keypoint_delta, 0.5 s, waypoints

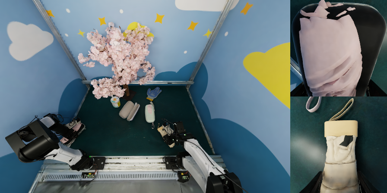R 181 779 222, -32 90 29, 85 14 50, 58. L -558 774 238, 1 100 4, 91 0 -42, 83. Camera 803, 1 78 63, 100 -2 0

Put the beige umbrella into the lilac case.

R500500501523505513480497487 L500500500462500518537500483
